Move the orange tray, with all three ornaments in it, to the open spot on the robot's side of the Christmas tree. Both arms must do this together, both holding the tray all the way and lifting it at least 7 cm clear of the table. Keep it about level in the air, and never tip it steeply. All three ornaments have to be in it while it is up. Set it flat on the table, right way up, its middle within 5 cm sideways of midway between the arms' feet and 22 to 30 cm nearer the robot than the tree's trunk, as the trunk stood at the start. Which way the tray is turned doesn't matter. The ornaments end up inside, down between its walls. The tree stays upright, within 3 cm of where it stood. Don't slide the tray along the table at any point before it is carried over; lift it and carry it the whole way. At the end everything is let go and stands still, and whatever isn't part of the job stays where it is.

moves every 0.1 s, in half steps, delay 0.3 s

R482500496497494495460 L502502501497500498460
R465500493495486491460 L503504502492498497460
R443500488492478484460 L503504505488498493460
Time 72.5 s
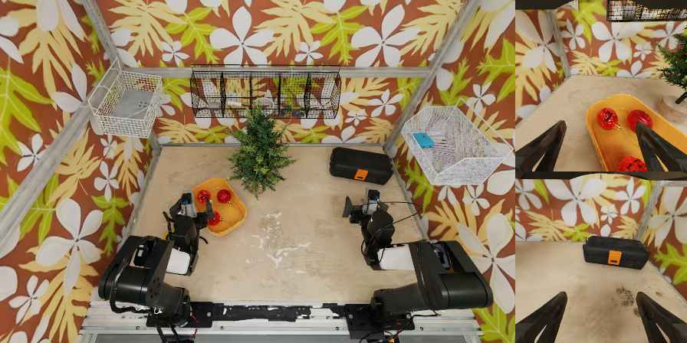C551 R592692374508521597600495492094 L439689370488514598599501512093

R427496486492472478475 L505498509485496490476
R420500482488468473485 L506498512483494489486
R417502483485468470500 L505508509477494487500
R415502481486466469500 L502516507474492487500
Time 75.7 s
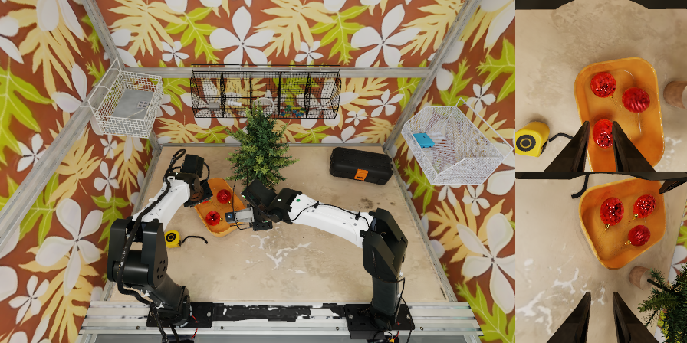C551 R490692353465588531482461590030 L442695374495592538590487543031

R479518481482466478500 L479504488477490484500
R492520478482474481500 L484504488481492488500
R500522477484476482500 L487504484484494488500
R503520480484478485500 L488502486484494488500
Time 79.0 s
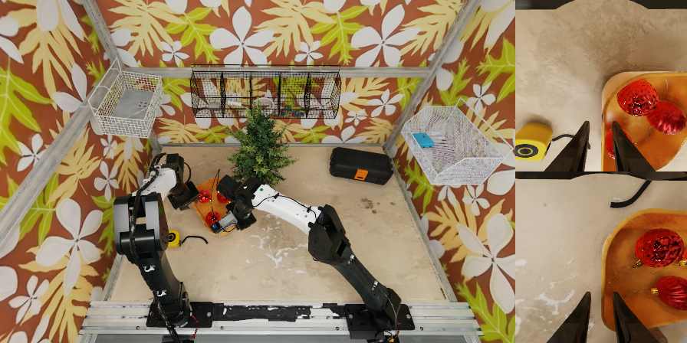C551 R478709353477597502442484580030 L432707373510598516580483557031

R491520498 L510526497
R491524498 L511530496
R494522498 L509526495
R495516496 L508520493
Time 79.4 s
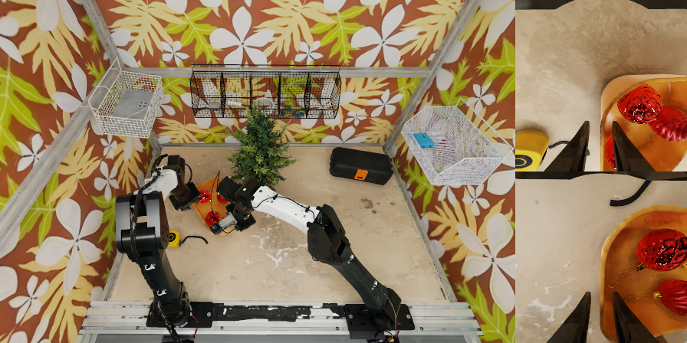C551 R477711354476597503442483580030 L433709374510598517580482557031

R495510496 L508516493
R495508496 L508514493
R495508496 L507514491
R495508496 L507514491
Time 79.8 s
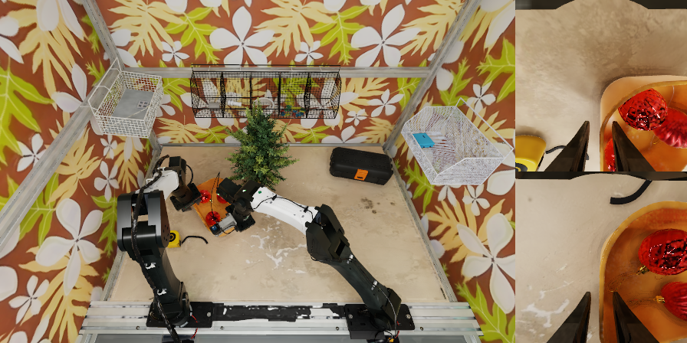C551 R477712354476597503442483580030 L433711375510598517580482557031

R497508498 L506512492
R500506497 L504504498
hold
hold
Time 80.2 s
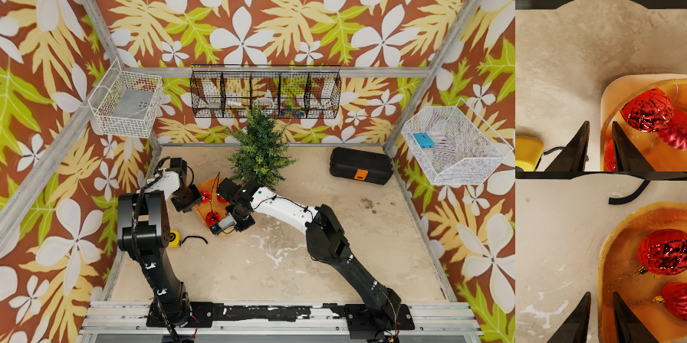C551 R476713354476597503443483580030 L434713374510598516580483557031

hold
hold
R500498500500498500469 L498500499500500500470
R500498500500498500469 L498500499500500500470
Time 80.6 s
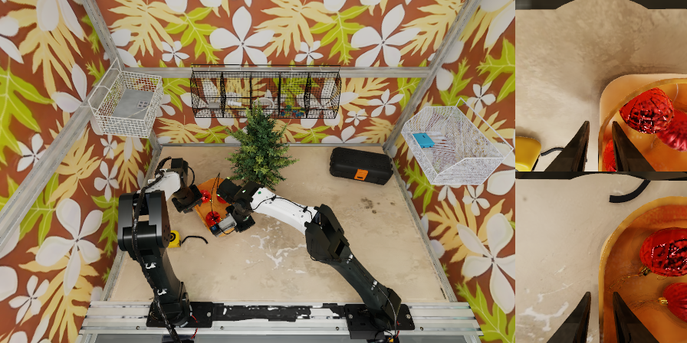C551 R476714354476597503443483581030 L434713374510598516580482558031

R500498500500498500488 L498500499500500500489
hold
hold
hold
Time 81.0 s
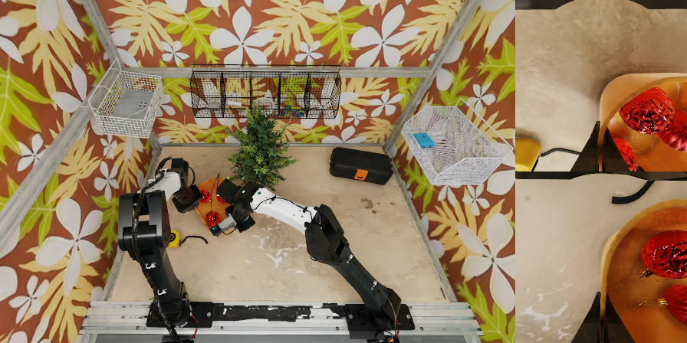C551 R476714354476597503442483579003 L434713374510598517580482557002

R500486503 L500488497
R499472502 L501476498
R500458497 L499462492498496499499
R499446494502500501497 L499446489501494498499
R500440487505494504497 L494436475504490501499
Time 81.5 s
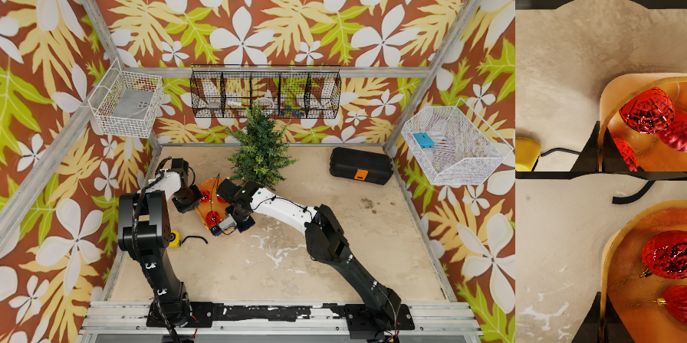C551 R477714353476597502441484579003 L435713374510598516580482557002

R499436482506490505497 L491430460506484502499
R504422472506486505497 L492418445504482501499
R510404462505486504497 L499406433503480500499
R518394458506486502497 L508398432502482497499
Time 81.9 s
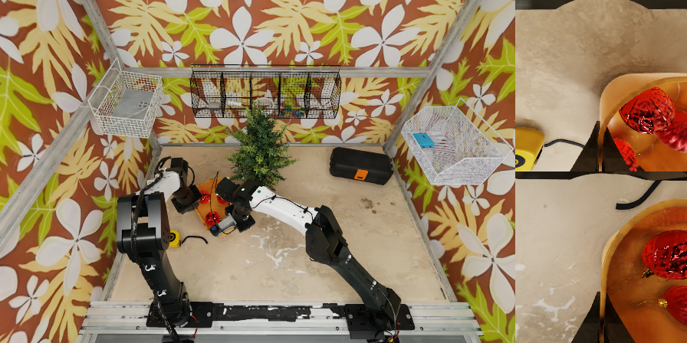C551 R477710352477597500440486579003 L434710371510598515579483558002

R522390453504488501497 L513398429501482496499
R519416466504492501497 L514424447501488496499
R516444480 L512452466501490496499
R513466493 L508472483501494496499
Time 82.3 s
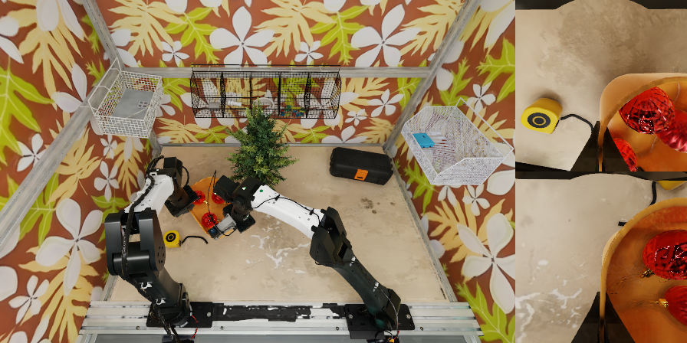C551 R477700346476597500435484574003 L433699363506598517575484564002

R511472499 L507480491501494496499
R510472500 L507480495502494497499
R510472500 L507478495504494495499
R509474502 L507480495504494495499
